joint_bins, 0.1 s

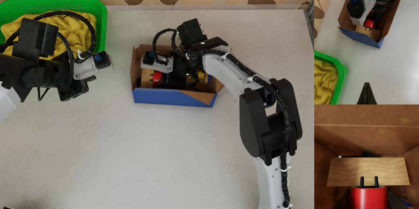R joints 22 130 101 -40 -34 -57, 437 -28 49, 5 64 -77, 100 -8 0, 49. L joints -16 90 82 -51 20 55, 358 142 204, 36 -45 -81, -92 -29 -25, 0. Camera 14 -27 834, 40 1 -92, 0 -100 -1

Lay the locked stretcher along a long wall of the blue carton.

128 128 127 129 128 128 12 128 128 128 128 128 128 0
